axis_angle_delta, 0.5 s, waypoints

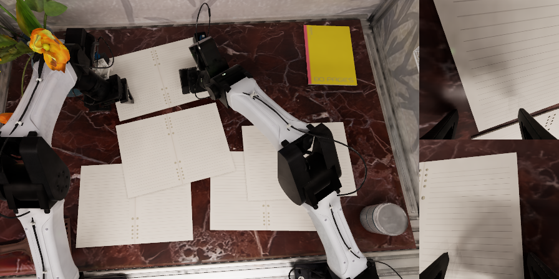R 562 1 21, 55 25 -80, 23 -96 -14, 91. L 487 231 23, 1 -26 -96, 13 -96 26, 70. Camera 154 8 758, 27 -3 -96, -6 -100 2

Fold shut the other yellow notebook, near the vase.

right position: -1.0 -0.6 -0.7; rotation: -0.28 0.96 0.01 2.4
left position: -0.1 -0.1 -0.4; rotation: 0.13 0.44 0.89 0.6; gripper: 6.9
